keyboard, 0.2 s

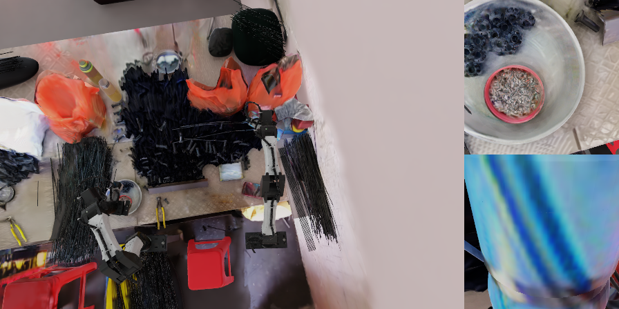R 185 1315 502, 15 90 42, 46 -44 77, 62. L -534 1282 104, 4 97 24, 99 0 -17, 93. Camera 1419, 0 96 26, 100 0 0

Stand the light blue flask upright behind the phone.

R> a1 x41
